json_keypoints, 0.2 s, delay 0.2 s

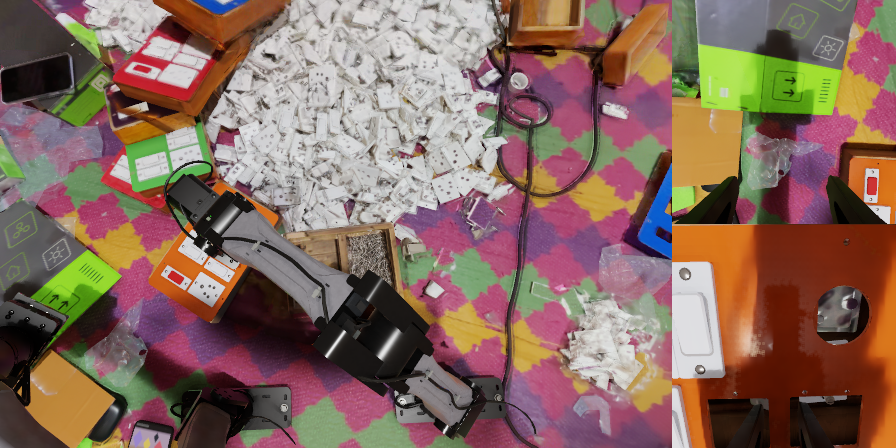R 310 190 52, 12 18 -98, 83 -55 0, 26. L 150 448 202, 21 36 -91, 86 -51 0, 65. Camera 149 7 769, 25 -1 -97, -4 -100 0
{"right": {"points": [295.7, 168.2, 168.7, 290.7, 202.5, 51.5, 328.9, 177.2, 51.5]}, "left": {"points": [125.7, 404.9, 311.2, 187.1, 425.9, 201.6, 113.7, 469.1, 201.9]}}

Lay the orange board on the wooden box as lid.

{"right": {"points": [292.1, 161.6, 199.9, 285.6, 194.6, 82.4, 324.4, 169.0, 82.2]}, "left": {"points": [125.6, 404.9, 311.3, 186.7, 426.2, 201.8, 113.7, 469.0, 202.1]}}
